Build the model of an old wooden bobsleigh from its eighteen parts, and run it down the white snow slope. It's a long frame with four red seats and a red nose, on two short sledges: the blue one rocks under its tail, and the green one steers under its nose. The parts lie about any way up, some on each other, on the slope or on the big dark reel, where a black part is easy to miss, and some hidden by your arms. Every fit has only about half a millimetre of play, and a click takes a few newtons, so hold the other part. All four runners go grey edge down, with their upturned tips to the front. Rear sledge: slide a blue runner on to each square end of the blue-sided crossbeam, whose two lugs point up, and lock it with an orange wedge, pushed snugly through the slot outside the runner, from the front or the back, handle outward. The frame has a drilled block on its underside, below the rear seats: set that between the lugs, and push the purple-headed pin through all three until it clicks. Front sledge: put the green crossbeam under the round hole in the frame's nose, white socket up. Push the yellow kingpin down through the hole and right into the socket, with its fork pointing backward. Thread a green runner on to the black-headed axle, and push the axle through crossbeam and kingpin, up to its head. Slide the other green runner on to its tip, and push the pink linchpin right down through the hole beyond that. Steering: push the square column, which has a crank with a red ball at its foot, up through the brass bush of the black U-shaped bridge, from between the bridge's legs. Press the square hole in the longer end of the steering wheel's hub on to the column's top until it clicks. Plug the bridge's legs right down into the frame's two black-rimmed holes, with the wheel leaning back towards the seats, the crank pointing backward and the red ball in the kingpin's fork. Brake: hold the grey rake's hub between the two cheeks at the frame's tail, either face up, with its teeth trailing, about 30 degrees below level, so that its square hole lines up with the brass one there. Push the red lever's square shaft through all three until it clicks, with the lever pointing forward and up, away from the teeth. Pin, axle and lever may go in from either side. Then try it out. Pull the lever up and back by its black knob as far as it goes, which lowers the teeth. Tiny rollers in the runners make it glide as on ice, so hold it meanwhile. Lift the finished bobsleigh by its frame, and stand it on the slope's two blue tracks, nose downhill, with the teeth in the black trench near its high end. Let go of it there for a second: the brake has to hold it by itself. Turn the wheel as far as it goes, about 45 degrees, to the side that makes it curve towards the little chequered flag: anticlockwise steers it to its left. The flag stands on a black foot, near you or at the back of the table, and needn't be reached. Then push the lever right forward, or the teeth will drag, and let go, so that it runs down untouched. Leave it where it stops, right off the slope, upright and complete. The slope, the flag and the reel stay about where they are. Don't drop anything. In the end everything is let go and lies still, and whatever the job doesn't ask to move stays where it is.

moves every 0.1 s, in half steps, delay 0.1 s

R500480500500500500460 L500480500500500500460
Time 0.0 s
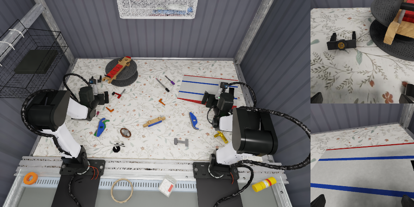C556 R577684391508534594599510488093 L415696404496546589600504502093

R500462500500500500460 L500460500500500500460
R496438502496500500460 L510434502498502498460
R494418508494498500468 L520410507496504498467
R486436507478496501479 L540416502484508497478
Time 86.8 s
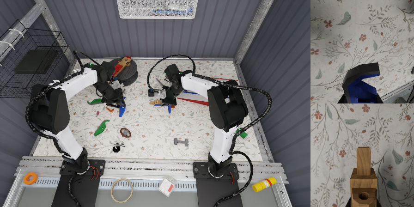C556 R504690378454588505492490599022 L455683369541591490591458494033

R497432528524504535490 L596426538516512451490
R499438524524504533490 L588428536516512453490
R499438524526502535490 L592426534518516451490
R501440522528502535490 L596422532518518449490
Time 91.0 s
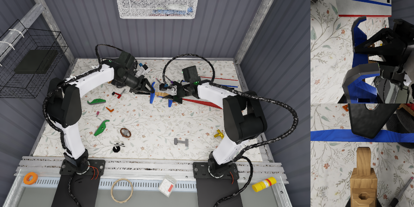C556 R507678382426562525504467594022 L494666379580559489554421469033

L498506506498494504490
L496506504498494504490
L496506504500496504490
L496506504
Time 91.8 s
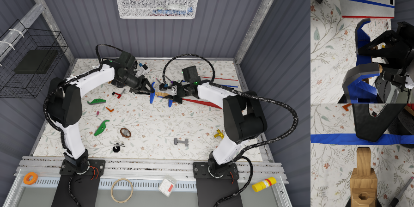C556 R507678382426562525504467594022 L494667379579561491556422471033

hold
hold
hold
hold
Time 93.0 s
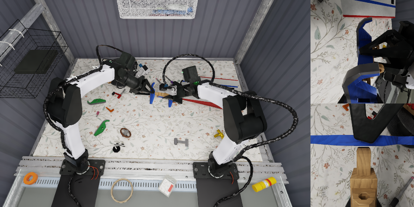C556 R507678382426562525504467594022 L494668379579561490556423471033

L500494500
L500492500
L500494500
L500494500
L500494500
L500494500
L500494500
L500494500
L500494500
L500494500
L500494500
L500494500
hold
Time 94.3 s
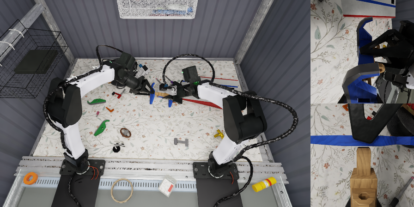C556 R507678382426562525504467594022 L494668379579561490556423471033

hold
hold
hold
hold
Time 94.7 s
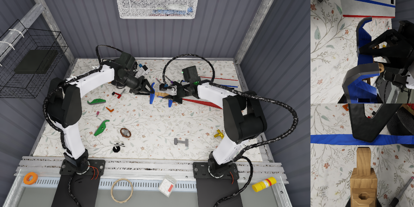C556 R507678382426562525504467594022 L494668379579561491556423471033

hold
hold
hold
hold
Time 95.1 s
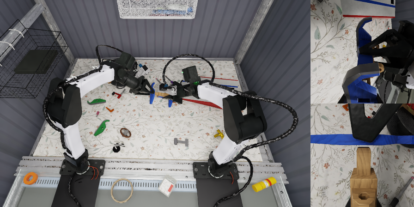C556 R507678382426562525504467594022 L494668379579561491556423471033

hold
hold
hold
hold
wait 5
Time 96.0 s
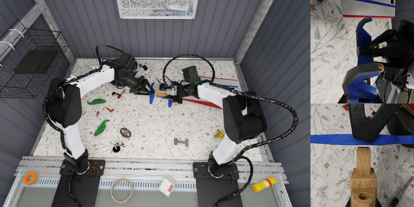C556 R507678382426562525504467594022 L494668379579561491556423471033

hold
hold
hold
hold
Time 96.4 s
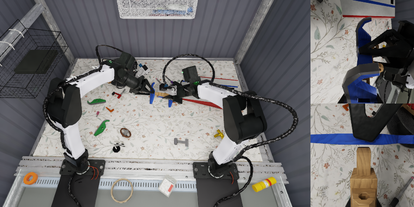C556 R507678382426562525504467594022 L494668379579561491556423471033

hold
hold
hold
L502500502
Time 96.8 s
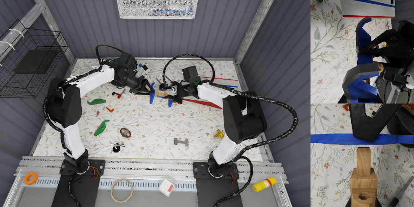C556 R507678382426562525504467594022 L494668379579561491556423471033

hold
L504502502
L504504502
L504506502
L506506502
L506508500
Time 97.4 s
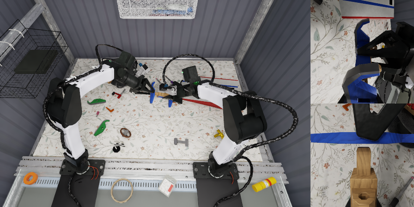C556 R507678382426562525504467594022 L494667380579560491556423470033

L506510500
L508510500
L508512502
L508512502
L508514504
L508512504
L508512504
L506512506
L506514506
L506512506
L504514506
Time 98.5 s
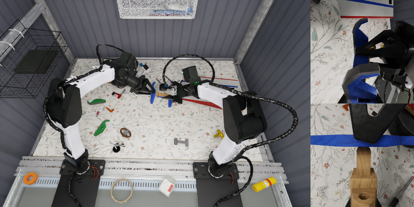C556 R507678382426562525504467594022 L495667379579560491555422470033

L502512504
L500510502
R496498498 L500506502
R496496498 L500506500
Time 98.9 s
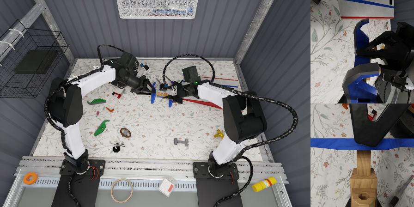C556 R508679383427563526505467594022 L496668380579560491556422470033

R496496498 L500504500
R496496498
R496496498
R498496498
R498496500
R498496500
R496496500 L494502502
R498496500 L490500504500498502490
R498496500 L488498503
R498496500 L486496503
R496496498 L486496501
R498496500 L486496499
R498496500 L486496499
R498496500 L486496499
R498496500 L486496499
R498496500 L486496499
R498496500 L486496499
L488496499
L492494498
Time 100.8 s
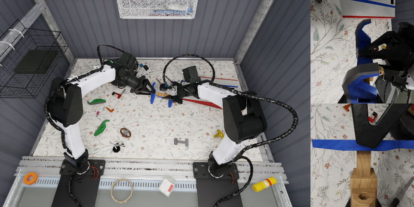C556 R507678382426562525504468595022 L495668379579561490556422471033

R502500504 L492494498
R502500504 L492494498
R502500504 L492494498
R504500504 L494496498
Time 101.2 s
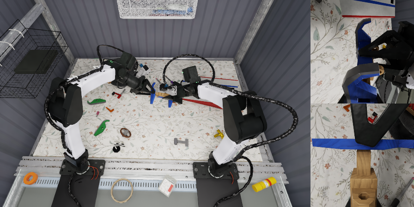C556 R507678382425562525504468595022 L494668379579561490556423471033

R504500504 L500494498
L506492498
L506492498
L506496498
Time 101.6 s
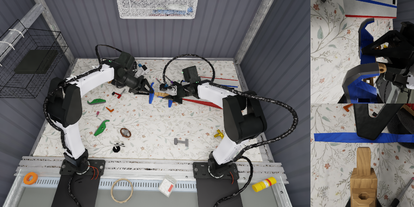C556 R507678382425562525504468595022 L493668380578562491557423472033

L506498498
L504498500
hold
hold
hold
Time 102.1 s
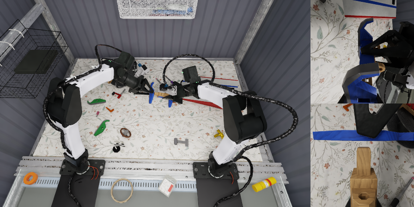C556 R507678382426562525504467594022 L493668380578561491557423471033

hold
hold
hold
hold
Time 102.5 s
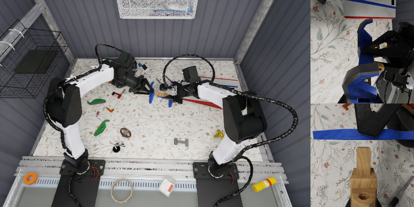C556 R507678383426563525505467594022 L493668380579561491557423471033

hold
hold
hold
hold
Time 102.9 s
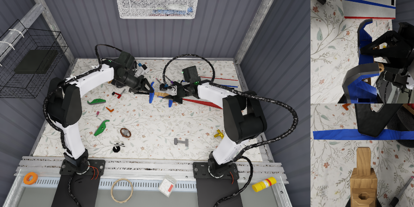C556 R507678383426563525505467594022 L493668380579561491557423471033

hold
hold
L506502496
L510502492
L512502491
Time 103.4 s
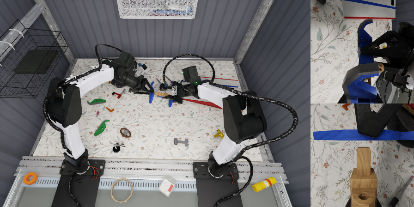C556 R507678383426563525505467594022 L493667380579561492557423471033

L510504492
L506506496
L504506496
L502506496
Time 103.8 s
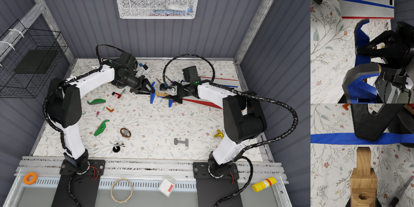C556 R507678382426563525505467594022 L495667379579561491556423470033

L502506496
L502506498
L500504498
hold
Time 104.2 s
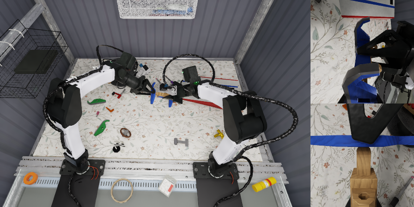C556 R507678382426563525505467594022 L495667379579561491556422471033

hold
hold
hold
hold
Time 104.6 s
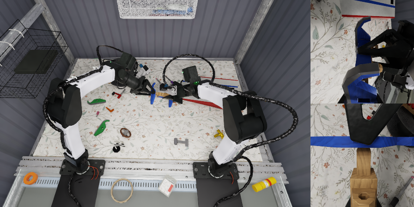C556 R507678382426563525505467594022 L495668379579561491556423471033

hold
hold
hold
hold
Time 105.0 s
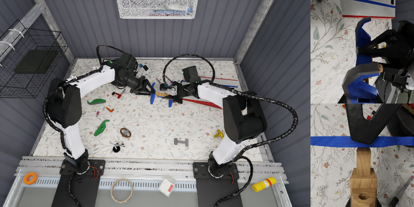C556 R507678382426563525505467594022 L495668379579561491557423471033

hold
hold
L498500504
L496500508
L496502508
L496502506
L498500504
L498502504
L498500504
L498500504
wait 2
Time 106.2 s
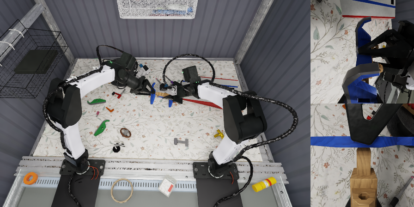C556 R507678383426563525505467594022 L495668379579561491557423471033

hold
L500500504
L500502504
L500504504
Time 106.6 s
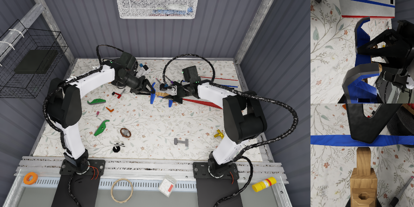C556 R507678383426563525505467594022 L495667379579561491556423470033

L500506502
L500506502
L498504500
L500502500
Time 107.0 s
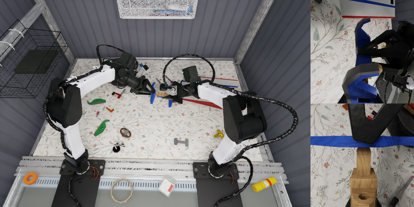C556 R507678383426563525505467594022 L495668379579561491556423470033

hold
hold
hold
hold
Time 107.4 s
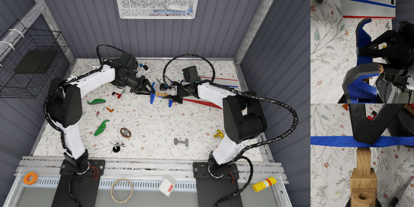C556 R507678383426563525505467594022 L495668379579561491557423470033

hold
hold
hold
hold
